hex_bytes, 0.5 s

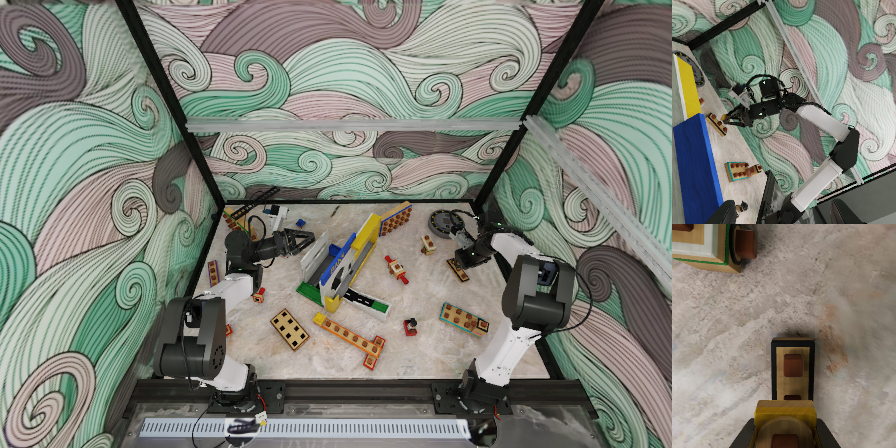R 432 817 510, -9 97 24, 94 0 34, 30. L -78 590 452, 97 -8 25, 4 -88 -47, 53. Camera 876, -1 76 65, 100 1 0

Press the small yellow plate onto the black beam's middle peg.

7BF8348577FC812801FFF800800800800800800715
